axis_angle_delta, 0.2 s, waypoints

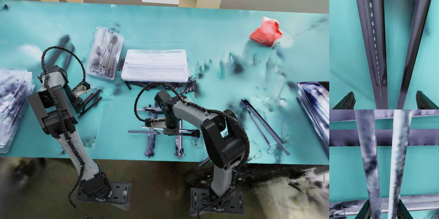R 280 -23 43, 5 3 -100, 100 1 5, 34. L 367 448 39, 4 1 -100, -49 -87 -3, 79. Camera -111 -3 869, 52 2 -85, 7 -100 3

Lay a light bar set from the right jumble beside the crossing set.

right position: -0.4 -0.5 -1.4; rotation: -0.60 0.80 0.00 1.6; gripper: 0.0
left position: -0.6 -0.3 -1.5; rotation: -0.56 0.79 -0.26 1.9; gripper: 8.0
